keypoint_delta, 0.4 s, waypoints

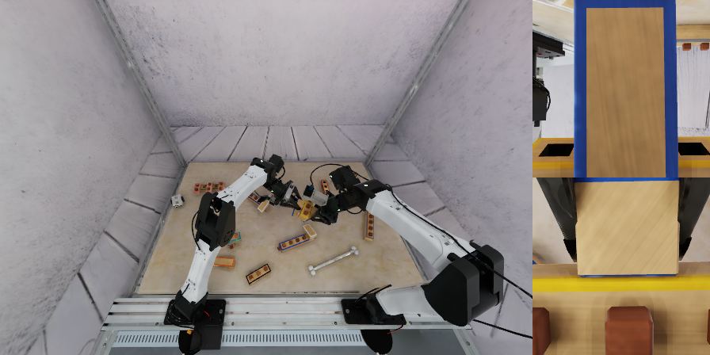R 193 606 341, -44 87 20, 42 1 91, 57. L 132 599 374, 79 49 -37, 42 0 91, 31. Camera 784, 0 76 65, 100 0 0

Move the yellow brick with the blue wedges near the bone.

R496508506497501500503499508 L500500499486500472513500529
